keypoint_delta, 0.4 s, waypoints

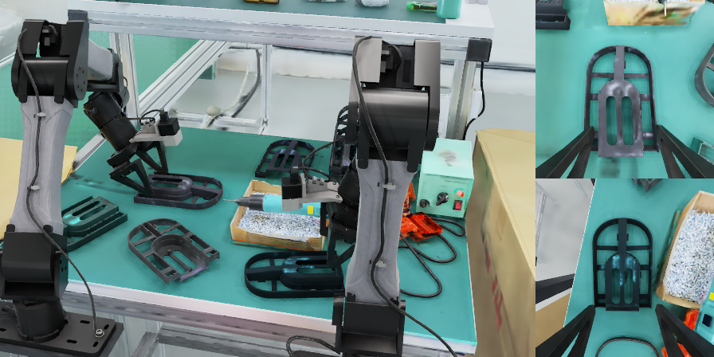R 100 601 830, -36 93 -2, -4 1 100, 83. L -221 631 1088, 54 83 -14, -22 -1 -97, 84. Camera 664, 0 50 87, 100 0 0

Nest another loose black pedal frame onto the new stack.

R500500501501500493500501502 L505505501498502499501500508
